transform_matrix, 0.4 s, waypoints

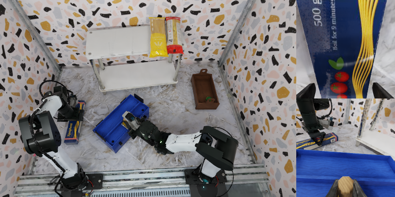R 257 77 150, 67 70 -25, 73 -67 8, 21. L 330 385 34, 5 0 -100, -2 -100 0, 85. Camera -121 -12 949, 53 -3 -85, -5 -100 0
right matrix: 0.106 0.734 0.671 0.257 0.237 -0.674 0.700 0.077 0.966 0.085 -0.246 0.150; gripper: 0.021
left matrix: 0.998 -0.018 0.052 0.330 -0.018 -1.000 -0.003 0.385 0.052 0.002 -0.999 0.034; gripper: 0.085

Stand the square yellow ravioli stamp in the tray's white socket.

right matrix: 0.108 0.734 0.671 0.256 0.241 -0.674 0.698 0.080 0.964 0.087 -0.250 0.146; gripper: 0.000
left matrix: 0.998 -0.018 0.053 0.330 -0.018 -1.000 -0.003 0.385 0.053 0.002 -0.999 0.034; gripper: 0.086
